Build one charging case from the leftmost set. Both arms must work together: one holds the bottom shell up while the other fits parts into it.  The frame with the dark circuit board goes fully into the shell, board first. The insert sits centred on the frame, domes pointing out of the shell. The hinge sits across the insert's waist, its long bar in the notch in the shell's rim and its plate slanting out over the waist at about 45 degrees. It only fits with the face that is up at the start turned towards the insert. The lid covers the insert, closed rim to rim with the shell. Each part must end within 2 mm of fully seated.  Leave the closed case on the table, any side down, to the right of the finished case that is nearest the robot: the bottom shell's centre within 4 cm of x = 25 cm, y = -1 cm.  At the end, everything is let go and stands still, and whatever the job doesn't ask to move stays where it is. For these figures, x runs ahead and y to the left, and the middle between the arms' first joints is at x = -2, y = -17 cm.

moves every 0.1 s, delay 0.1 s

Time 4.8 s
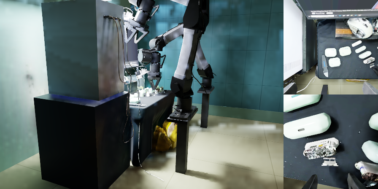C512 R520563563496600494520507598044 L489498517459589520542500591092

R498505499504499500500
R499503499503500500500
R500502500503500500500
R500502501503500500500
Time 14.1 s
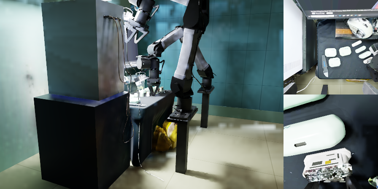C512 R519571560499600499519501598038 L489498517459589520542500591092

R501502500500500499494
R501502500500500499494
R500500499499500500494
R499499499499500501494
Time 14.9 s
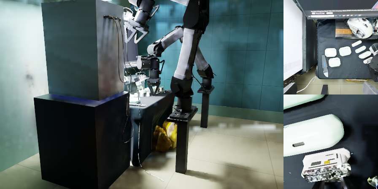C512 R519571561499600499520501598024 L489498517459589520542500591092

R499499499499500501495
R499499499499500501507
hold
hold
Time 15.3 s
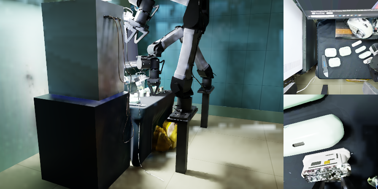C512 R519571561499600499520501598024 L489498517459589520542500591092

L504502505506503500460
L507504509512505500460
L511506516518509501461
L512501521523512503481
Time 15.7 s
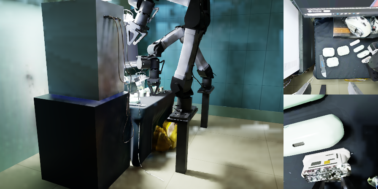C512 R519571561499600499520501598024 L491502518461589526544494589044

R502489503499500501500 L512498527525515506490
R504478505498500503500 L510497531526517507500
R500464506496501507500 L510497532526518507500
R494449507494502511500 L510496531526519508500
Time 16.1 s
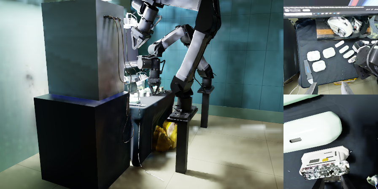C512 R521570561499600499519502598024 L495505523464580548555476580034

R489450504494502511500 L507492525521515508500
R489451501488504512500 L508491525521516508500
R492456500484507512500 L510491526522518509500
R495462502480510512500 L514496526523520509500
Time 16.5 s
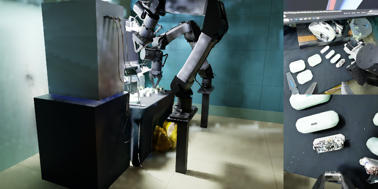C512 R521559561491599491520510597024 L498507528469570564564467569034

R493463500477513514500 L516495527524521510500
R490465499474513515500 L516492527525522511500
R488466498473514516500 L516490526525523512500
R486465497472513516500 L518490526524524513500
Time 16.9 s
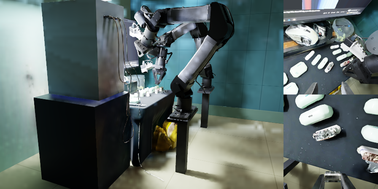C512 R525554564481594473531532589024 L503513535480554582577457547034

R485462496472512517500 L520490526524524513500
R484460496471511518500 L522492526523525513500
R485458497471510519500 L523495526523526512500
R486456498470509519500 L524494524523526513500
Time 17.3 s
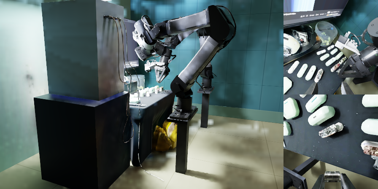C512 R526551565468584455538555575024 L507517541494538592586455524034

R486454498470508520500 L525495523522527514500
R487451498470506521500 L525494521522526514500
R488450499470505522500 L525493520522526515500
R490448500470503522500 L526494518521526515500
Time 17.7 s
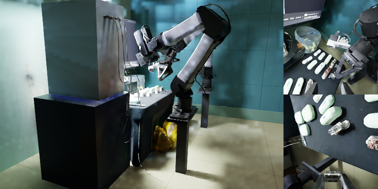C512 R528547567457569441538572557024 L512520547510525596591458501034

R491446501471502523500 L526494517521526515500
R493444502471499524500 L526494515521525516500
R495442503472498526500 L527495513520525516500
R497446505473496526500 L524491513520524517500
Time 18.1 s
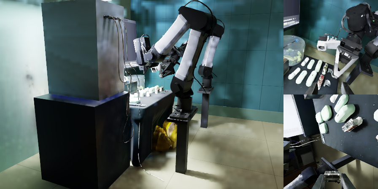C512 R530542569447544428531590532024 L518524554531510594592471473034

R499448505474495525500 L521487514520523518500
R501446506476492527500 L520490513519523519500
R503444507478491528500 L520491514519523519500
R497445503484493527500 L513491516516515516500
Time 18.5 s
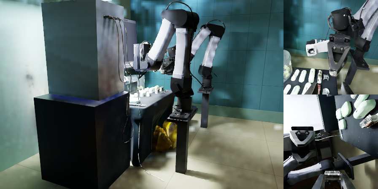C512 R532536572445519419518598510024 L522525559549502587586488451034

R492446500489495526500 L507492516512507512500
R489451498493497523500 L502490512509502509500
R486460498495501518500 L501492512506500506500
R484466498497502515500 L500496513504499503500
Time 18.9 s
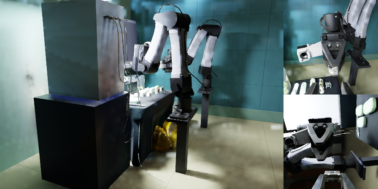C512 R531528571446504416506600501024 L523524562555499584584500445034

R482469498498504513500 L500498514503499502500
R482474497499504510500 L499499512501498500500
R483479498500504508500 L498500510
R483484499500504505500 L498501509499498499500
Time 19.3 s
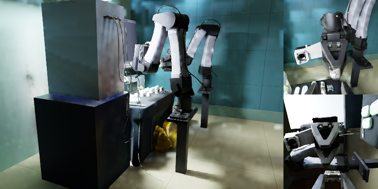C512 R530526570447502416503600500024 L524524564555499584584501445034

R483488500500504503500 L498502509498499498500
R485489500500503503500 L498502508498499498500
R486489501500503504500 L498504507498499498500
R486487501500503505500 L499504506497499497500
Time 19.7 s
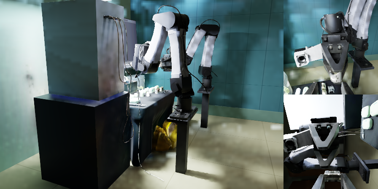C512 R529527570446503416504600500024 L524524565555499584584502445034

R486486501500503505500 L499504506498499498500
R487484501500503505500 L499503506498499498500
R487484501500503506500 L499503505498499498500
R487484501500503506500 L499503505498499498500
R487484501500503506500 L499503505498499498500
R487484501500503506500 L499503505498499498500
R487484501500503506500 L499503505498499498500
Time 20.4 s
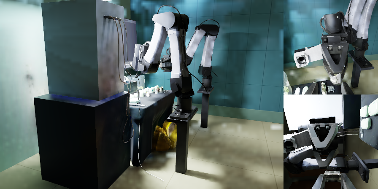C512 R529528570446503416505600501024 L524524566555499584584501445034

R487484501500503506500 L499502505
R487484501500503506500 L499502503
R489487501500503505500 L499501502
R493493501500502503500
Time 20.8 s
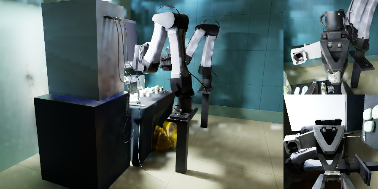C512 R527524570445501417501600500024 L524525567554499584584499446034

R497497501
R498498501
R498497501
R498497500
R498497500
R498497501
R498497501
R498497500
R498497500
R498497500
R498497500
R499499499500500501500 L503500501
R501502497500499500500 L506500502500502500500
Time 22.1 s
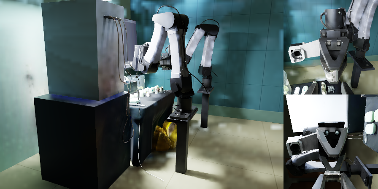C512 R526524570444501417501600500024 L524525567554499584584498446034

R502503497 L507500502
R503502496500498499500 L507500501500503500500
R504500495 L508500501
R504499494500498500500 L509500501500503500500
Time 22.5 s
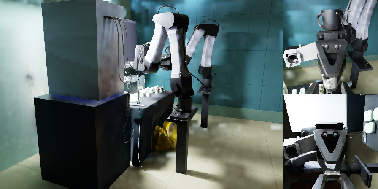C512 R527525568445502416502600500024 L526525568556499583583498444034

R504500495 L507500501
R502500498 L503500500
hold
hold
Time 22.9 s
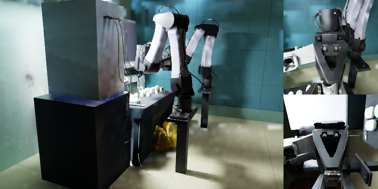C512 R527525567446502416502600500024 L528525568558499582582498442034

hold
L500500499500500500495
L500500499500500500495
L500500499500500500495
L500500499500500500495
L500500499500500500495
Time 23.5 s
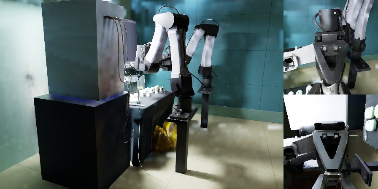C512 R527525567446502416502600500024 L528525568558499582582498442027

L500500499500500500495
L500500499500500500495
L500500499500500500495
L500500499500500500495
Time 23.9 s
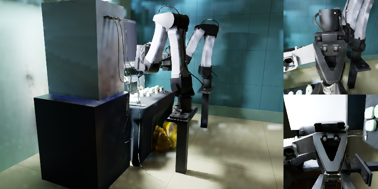C512 R527525567446502416502600500024 L528525568558499582582498442020

L500500499500500500495
L500500499500500500495
L500500499500500500495
L500500499500500500508
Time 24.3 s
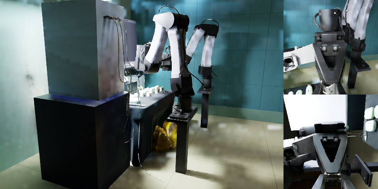C512 R527525567446502416503600500024 L528525568558499582582498442019

hold
hold
hold
R501500500500500501514
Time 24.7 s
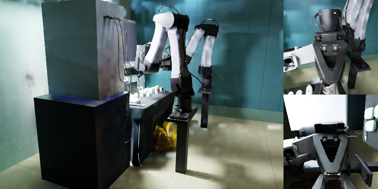C512 R527525567446502416503600500024 L528525568558499582582498442019

R501500500500500500512
R501500500500500500506
hold
hold
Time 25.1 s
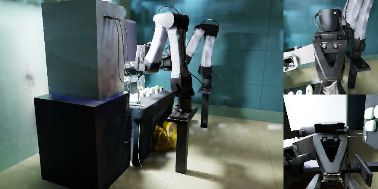C512 R527525567446502416503600500036 L528525568558499582582498442019

hold
R511502504500496500500 L503499488501504501500
R522504507501493499500 L505498477501507502500
R524502511503494504500 L497498473501501502500
R519499514505496510500 L488494473502494502500
R513499514509499516500 L484496479500488500500
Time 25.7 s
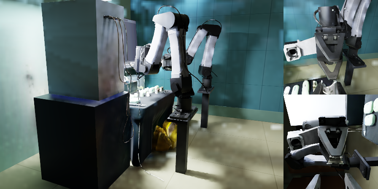C512 R533525570449501414499600502036 L527526562557500582582496443019

R510501513511500519500 L482500485497484498500
R510500513513501522500 L490508493492484495500
R509501513515501523500 L494515498487484493500
R508502513515501523500 L493516502484483494500
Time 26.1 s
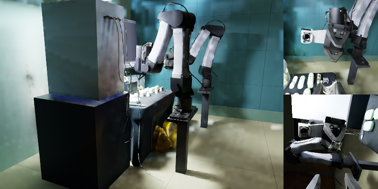C512 R536524573448500415483598511036 L524526557548502588588492453019

R508502513516502523500 L490517505482483495500
R508505513516502522500 L492520504479484496500
R509505513516502522500 L492523503477485497500
R508505514516502522500 L493523501475486499500
